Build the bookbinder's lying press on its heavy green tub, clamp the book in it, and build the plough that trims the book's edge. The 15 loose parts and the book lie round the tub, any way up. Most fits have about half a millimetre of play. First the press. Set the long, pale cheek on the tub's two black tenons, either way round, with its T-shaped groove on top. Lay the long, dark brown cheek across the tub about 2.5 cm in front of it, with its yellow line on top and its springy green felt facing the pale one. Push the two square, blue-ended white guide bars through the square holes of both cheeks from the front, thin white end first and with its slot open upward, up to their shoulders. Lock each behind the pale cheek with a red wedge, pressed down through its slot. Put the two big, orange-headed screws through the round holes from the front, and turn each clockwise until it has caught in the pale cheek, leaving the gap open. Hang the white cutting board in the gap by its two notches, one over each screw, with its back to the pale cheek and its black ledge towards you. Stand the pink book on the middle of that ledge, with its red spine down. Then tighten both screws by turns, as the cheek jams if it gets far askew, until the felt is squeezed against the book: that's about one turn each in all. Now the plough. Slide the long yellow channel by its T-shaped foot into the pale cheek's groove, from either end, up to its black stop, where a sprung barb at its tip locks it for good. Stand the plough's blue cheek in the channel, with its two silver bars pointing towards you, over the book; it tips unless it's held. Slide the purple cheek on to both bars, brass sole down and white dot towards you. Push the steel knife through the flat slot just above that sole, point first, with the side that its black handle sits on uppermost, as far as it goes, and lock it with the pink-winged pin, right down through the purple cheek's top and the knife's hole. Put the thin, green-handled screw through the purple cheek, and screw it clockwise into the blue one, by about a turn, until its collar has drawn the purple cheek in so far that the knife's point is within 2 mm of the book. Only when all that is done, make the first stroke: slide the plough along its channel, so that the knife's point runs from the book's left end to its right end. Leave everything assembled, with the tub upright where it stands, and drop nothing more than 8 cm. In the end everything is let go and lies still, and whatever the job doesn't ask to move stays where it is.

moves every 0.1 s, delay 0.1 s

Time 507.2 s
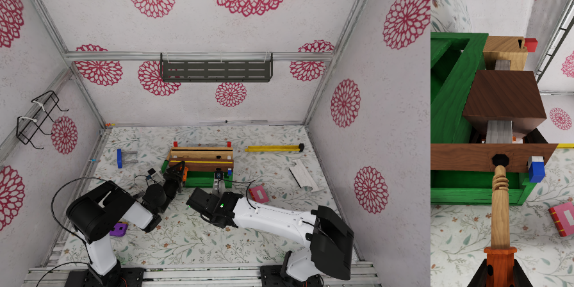C550 R500688341500577564600501500026 L465684376538501592501400500044

R497502505
R496503506
R495502506
R496501508501499500490
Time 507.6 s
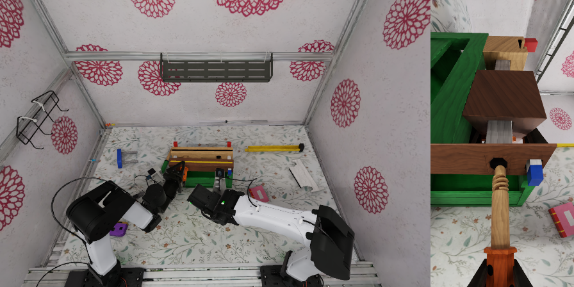C550 R501688342500578563600502499026 L465684376538501592501400500044

R497501509502500499490
R498502508
R497502507
R497503506
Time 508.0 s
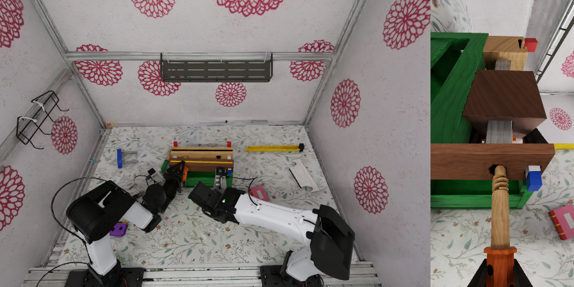C550 R501687344499577563600502498026 L465684376538501592501400500044

R497503505
R497503505
R497503505
R497503505
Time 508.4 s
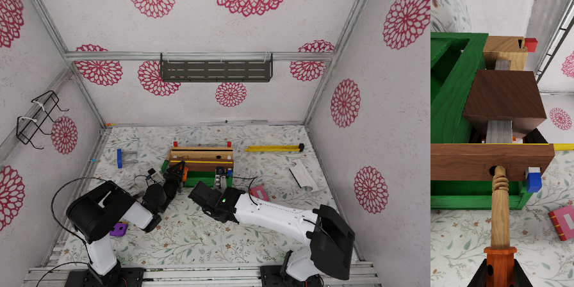C550 R501687344499577563600502499026 L465684376538501592501400500044

R497503505
R498502503
R499500502
hold
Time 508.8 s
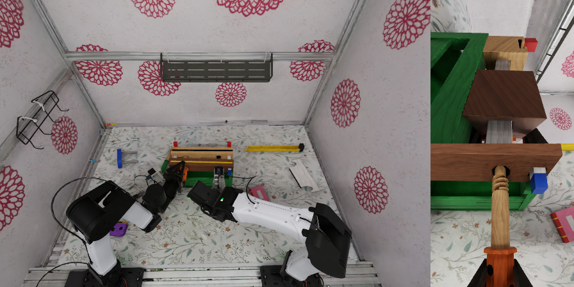C550 R500688345500577563600501499026 L465684376538501592501400500044

hold
hold
hold
hold
